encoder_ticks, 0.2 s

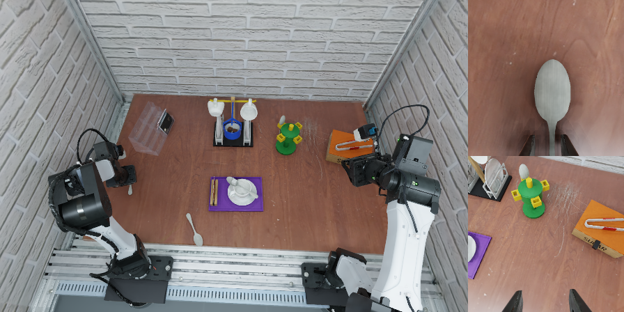R joints -18 54 69 -64 -25 -26, 249 -310 295, 69 22 -69, 30 -95 -1, 40. L joints 24 96 45 -18 3 9, 314 433 18, 36 10 -93, 26 -97 0, 22. Camera -150 -5 932, 54 3 -84, 4 -100 -1
1844,2663,2834,1320,1764,1754,40,2324,3135,2563,1848,2087,2149,22

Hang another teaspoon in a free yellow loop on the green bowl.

1844,2663,2834,1320,1765,1754,41,2318,3153,2564,1863,2087,2147,23
